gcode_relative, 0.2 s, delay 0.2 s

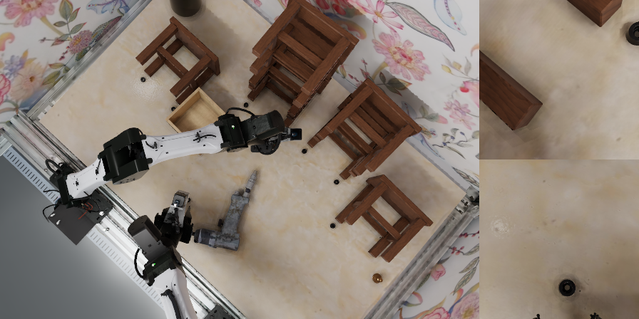R 169 47 51, 58 28 -77, 42 -91 -1, 33. L 509 -4 43, 49 -27 -83, -72 -66 -21, 14. Camera 277 -71 1146, 10 8 -99, 67 -74 0

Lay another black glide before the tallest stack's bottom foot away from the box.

T1 G91 G1 X0.0 Y0.0 Z0.0 A0.0 B0.0 C0.0 S33.3
T2 G91 G1 X0.4 Y-0.3 Z-0.3 A0.0 B0.0 C0.0 S7.9
